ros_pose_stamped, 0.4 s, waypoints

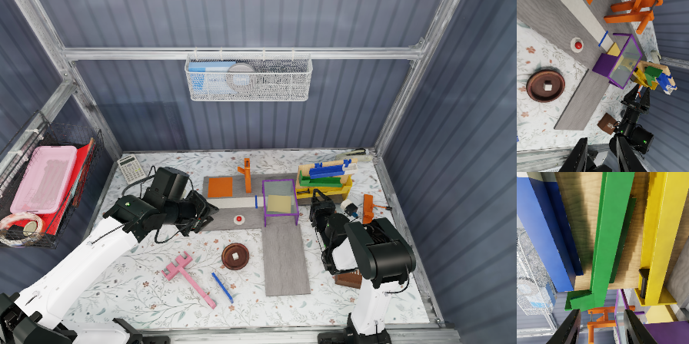R 423 -241 128, 99 14 -8, -8 -1 -100, 38. L 285 81 258, 40 -52 -75, 51 -55 66, 25. Camera -113 -45 925, 63 0 -78, -2 -100 -1
right_pose: {position: {x: 0.4234, y: -0.2414, z: 0.1280}, orientation: {x: -0.553, y: 0.482, z: -0.445, w: 0.513}}
right_gripper: {position: 0.0381}
left_pose: {position: {x: 0.2849, y: 0.0806, z: 0.2579}, orientation: {x: 0.876, y: 0.331, z: 0.101, w: 0.337}}
left_gripper: {position: 0.0251}

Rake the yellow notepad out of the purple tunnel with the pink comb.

right_pose: {position: {x: 0.3653, y: -0.1928, z: 0.1232}, orientation: {x: -0.691, y: 0.357, z: -0.429, w: 0.459}}
right_gripper: {position: 0.0386}
left_pose: {position: {x: 0.2849, y: 0.0806, z: 0.2581}, orientation: {x: 0.875, y: 0.331, z: 0.101, w: 0.337}}
left_gripper: {position: 0.0255}
